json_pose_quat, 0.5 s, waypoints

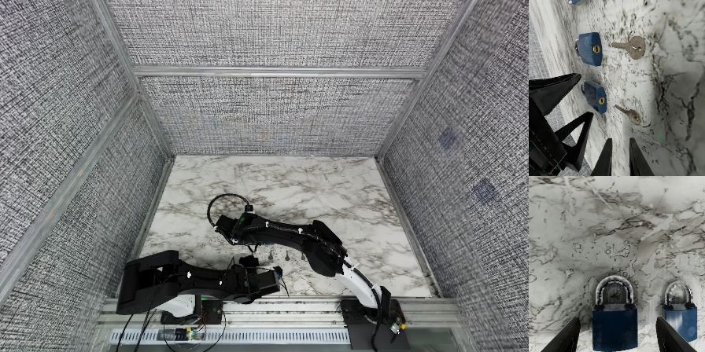R 266 110 33, 41 -11 -90, -2 -99 11, 66. L 167 115 42, 75 -1 -66, -66 3 -75, 15. Camera -119 68 887, 64 -1 -77, 0 -100 1
{"right": {"position": [0.266, 0.110, 0.033], "rotation": [0.056, 0.976, 0.004, 0.211], "gripper": 0.066}, "left": {"position": [0.167, 0.115, 0.042], "rotation": [0.292, -0.632, 0.658, -0.289], "gripper": 0.015}}

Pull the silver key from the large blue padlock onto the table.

{"right": {"position": [0.259, 0.065, 0.076], "rotation": [0.050, 0.977, 0.006, 0.207], "gripper": 0.067}, "left": {"position": [0.192, 0.158, 0.096], "rotation": [0.300, -0.635, 0.650, -0.290], "gripper": 0.016}}
